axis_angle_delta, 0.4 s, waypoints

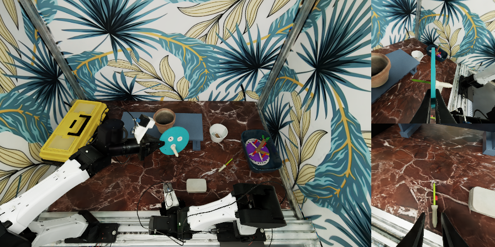R 116 -6 58, 70 25 -66, 32 -95 -2, 30. L 252 20 304, 34 -88 -34, -84 -44 31, 6. Camera -115 -56 882, 62 -2 -78, -1 -100 2

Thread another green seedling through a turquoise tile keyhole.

right position: -0.1 -0.5 -0.4; rotation: -0.99 0.08 -0.15 1.3; gripper: 3.0
left position: 0.3 -0.1 0.6; rotation: -0.08 -0.79 -0.61 1.3; gripper: 0.0
